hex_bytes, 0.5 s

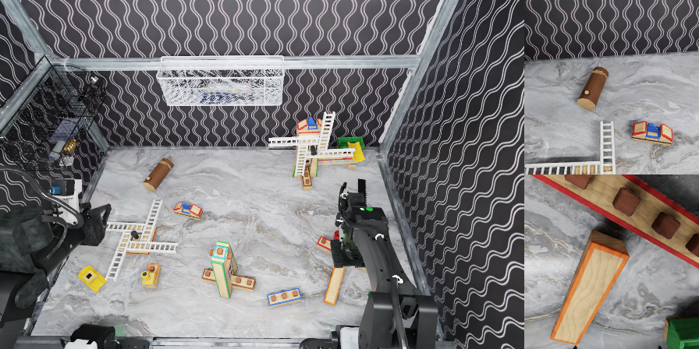R 230 810 313, 8 100 -3, 100 -8 -1, 44. L -385 576 355, 10 43 90, 99 -1 -10, 45. Camera 914, -1 79 62, 100 1 0

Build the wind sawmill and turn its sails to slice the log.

73B768849896823B9985C800800800800800800845
